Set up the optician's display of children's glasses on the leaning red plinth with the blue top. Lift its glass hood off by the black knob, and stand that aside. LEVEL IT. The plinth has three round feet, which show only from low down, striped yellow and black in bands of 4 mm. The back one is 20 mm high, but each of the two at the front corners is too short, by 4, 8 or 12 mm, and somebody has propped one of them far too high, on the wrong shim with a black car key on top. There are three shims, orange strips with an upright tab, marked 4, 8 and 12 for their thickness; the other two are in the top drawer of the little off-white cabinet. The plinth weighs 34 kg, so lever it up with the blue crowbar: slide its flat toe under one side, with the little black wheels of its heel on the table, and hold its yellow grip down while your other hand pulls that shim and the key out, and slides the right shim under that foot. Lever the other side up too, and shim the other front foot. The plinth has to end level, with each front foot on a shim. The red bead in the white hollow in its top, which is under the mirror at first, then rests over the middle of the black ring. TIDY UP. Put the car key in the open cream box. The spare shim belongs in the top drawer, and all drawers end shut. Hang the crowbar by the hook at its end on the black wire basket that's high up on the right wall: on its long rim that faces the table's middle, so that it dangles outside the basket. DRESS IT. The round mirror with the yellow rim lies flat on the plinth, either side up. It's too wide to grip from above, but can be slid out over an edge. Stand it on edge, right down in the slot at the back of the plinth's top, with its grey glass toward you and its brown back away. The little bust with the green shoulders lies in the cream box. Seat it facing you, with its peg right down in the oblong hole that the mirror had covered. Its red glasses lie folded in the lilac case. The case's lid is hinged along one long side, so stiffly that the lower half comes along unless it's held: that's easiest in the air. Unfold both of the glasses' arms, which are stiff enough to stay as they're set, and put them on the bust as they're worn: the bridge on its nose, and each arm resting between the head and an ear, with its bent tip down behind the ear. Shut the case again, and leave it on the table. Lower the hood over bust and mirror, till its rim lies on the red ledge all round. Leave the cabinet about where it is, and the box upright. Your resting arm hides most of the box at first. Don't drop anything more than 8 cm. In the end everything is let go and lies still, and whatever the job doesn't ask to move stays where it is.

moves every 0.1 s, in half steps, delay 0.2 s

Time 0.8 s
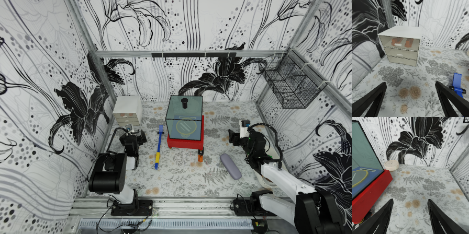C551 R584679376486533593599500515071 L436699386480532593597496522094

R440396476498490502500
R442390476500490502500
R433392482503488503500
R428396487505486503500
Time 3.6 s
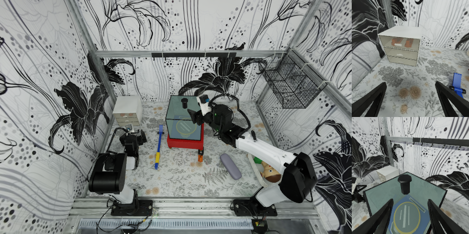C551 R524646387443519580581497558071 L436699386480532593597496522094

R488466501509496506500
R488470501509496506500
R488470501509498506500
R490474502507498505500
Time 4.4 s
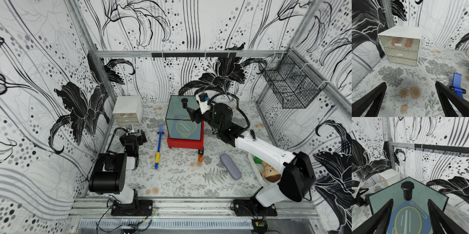C551 R522641388441513580580497560071 L436699386480532593597496522094

R502504502
R502504502
hold
R502504502
R502504502
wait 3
R486508513
R475512526
R464514541
R461514545502502500500
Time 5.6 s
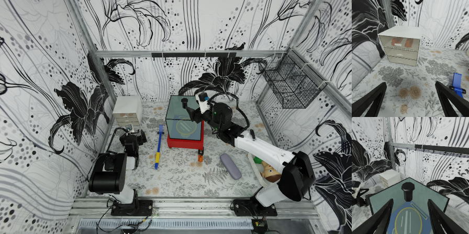C551 R522641388441513579580497560071 L436699386480532593597496522094

R460506543
R461498539507502503500
R474490524507502505500
R486484511507502505500
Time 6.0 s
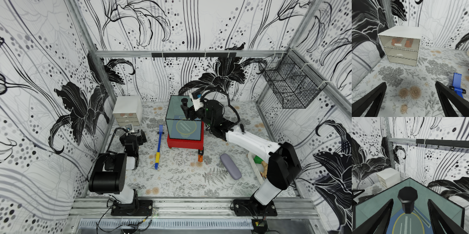C551 R515646396441516579580497561071 L436699386480532593597496522094

R496482501507502505500
R498480500505502505500
R498482498505502503500
R498484498
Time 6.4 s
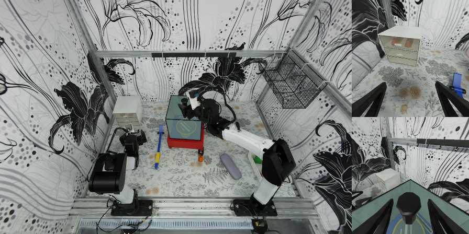C551 R513647398440515579579497561071 L436699386480532593597496522094

R500486498505502503460
R500490500502502502460
R502494500502502502469
R502496502500502500486
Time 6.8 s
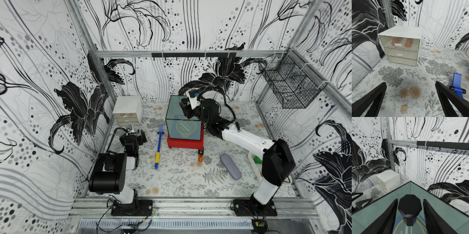C551 R512646398441514579580496560045 L436699386480532593597496522094

R502496502500502500486
R502496502500502500486
R502478502
R500460502
R498432502
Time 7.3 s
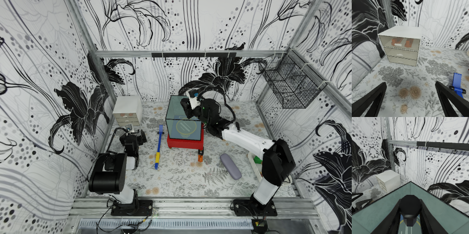C551 R512645398441514579580496560036 L436699386480532593597496522094

R497404503505500503490
R498376502510500508490
R502350502515500511490
R506354499520500516490
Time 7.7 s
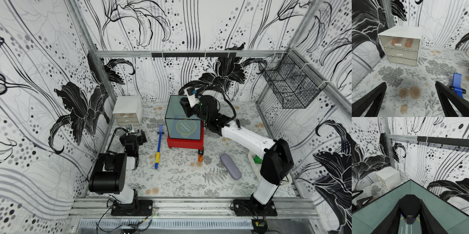C551 R511645399442521579580496560036 L436699386480532593597496522094

R507358494525500521490
R532346505530506524490
R532344507533504528490
R526342505535504529490
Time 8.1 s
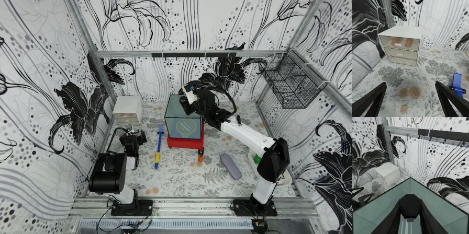C551 R511644399444532576580495560036 L436699386480532593597496522094

R522342506539504530490
R520340506539502530490
R519340504541502530490
R519340504541502530490
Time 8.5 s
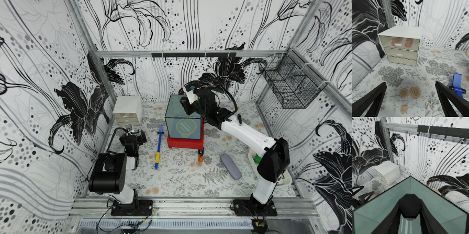C551 R512645399445534576580496560036 L436699386480532593597496522094

R517344504541502528490
R515352501539502529490
R531352510536506525490
R532366507534506523490
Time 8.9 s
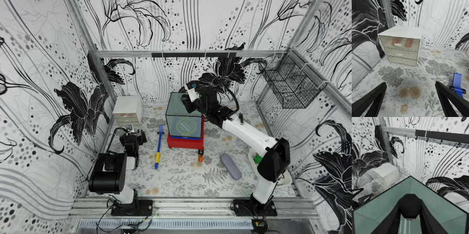C551 R513640401445531577581496559036 L436699386480532593597496522094

R547392521529508520490
R562424530524510517490
R570450538519512514490
R547464531517508513490
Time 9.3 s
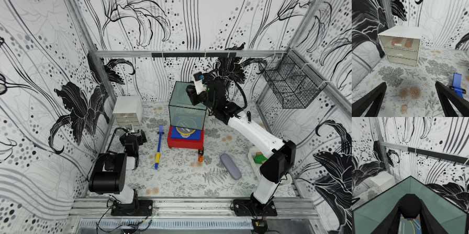C551 R521628404448522583584496554036 L436699386480532593597496522094

R543468528517506513490
R542470526519506512490
R549470530519506512490
R534472523519502512490
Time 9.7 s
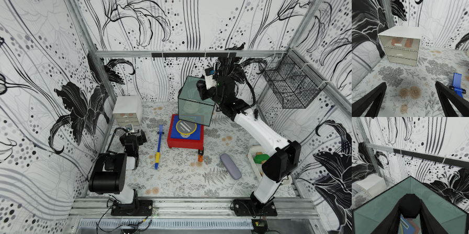C551 R534626411457520588590496544036 L436699386480532593597496522094

R543476528519504512490
R546482531519504512490
R553488536519504512490
R536486527519502510490
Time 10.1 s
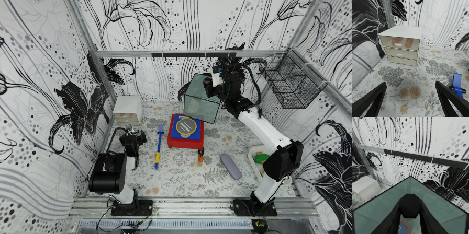C551 R543626416463519591592497538036 L436699386480532593597496522094

R537490529521502510490
R536496533521502510490
R543504540521502510490
R528502533518500508490
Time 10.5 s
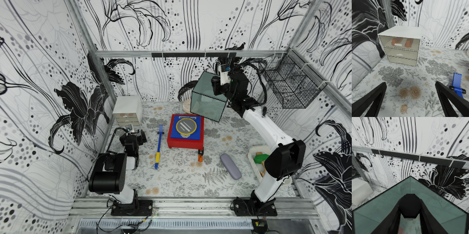C551 R555627421469518593595497532036 L436699386480532593597496522094

R533512538518500508490
R534526544516500509490
R540540551516500507490
R526542546514498507490
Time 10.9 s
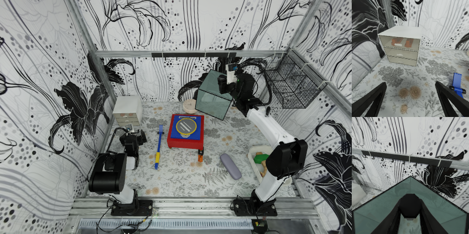C551 R563628424473515595596498527036 L436699386480532593597496522094

R527552549511498506490
R527558551511498506490
R534562556513498505490
R520552547513498505490
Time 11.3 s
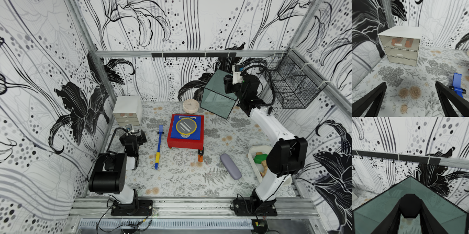C551 R574632429478513597598498522036 L436699386480532593597496522094

R528552545513498505490
R530552547513498505490
R540552551516500507490
R526544544515498505490
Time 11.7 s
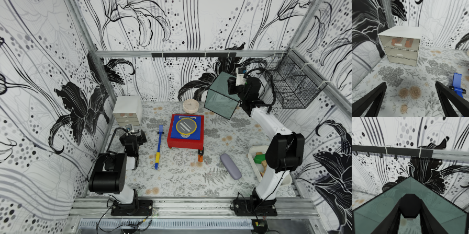C551 R582639434482514597598499518036 L436699386480532593597496522094

R527556539515498505490
R524562538515498505490
R518560535517496504490
R504570530515494505490
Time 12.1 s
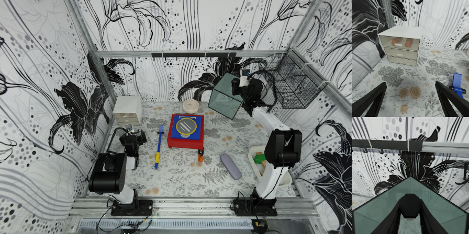C551 R591645440487513598599499514036 L436699386480532593597496522094

R492576520513492505490
R483560514513490505490
R476554511515490505490
R475546509515490505490
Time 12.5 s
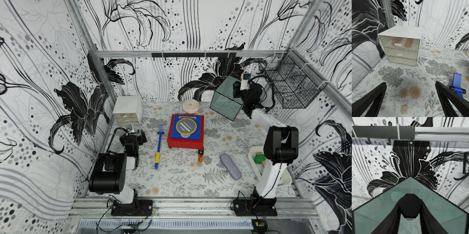C551 R596654443489513599599499511036 L436699386480532593597496522094

R477536507517490504490
R477536505517490504490
R477536505515490505490
R477538505515490505490
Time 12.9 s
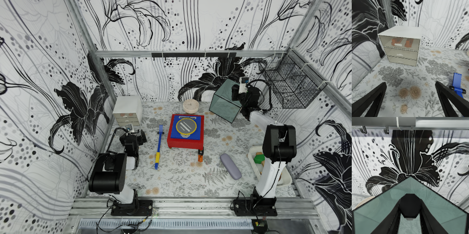C551 R596660443489513599599499512036 L436699386480532593597496522094

R477534505513490503490
R476536503513490503490
R478536503511492504490
R478538503513492503490
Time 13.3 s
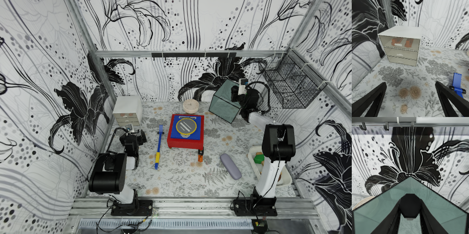C551 R596662443488512599599499512036 L436699386480532593597496522094

R478538503511492504490
R478536503511492504490
R478530503511492504490
R478524501511492504535
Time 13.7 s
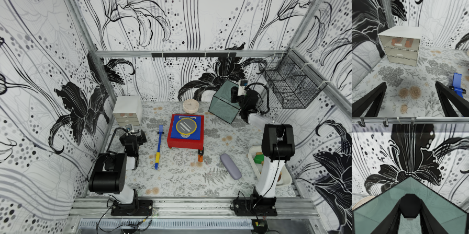C551 R595664443488511599599499512036 L436699386480532593597496522094

R478522501513492503535
R478538501505490503524
R478608503478490505500
R481654508460492504500
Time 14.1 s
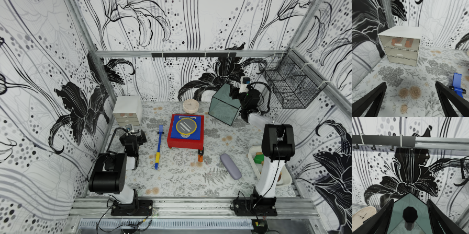C551 R595651444488492599599497512069 L436699386480532593597496522094

R488662511456494503500
R490650512458496503500
R493610508465498501500
R495560503478500501500
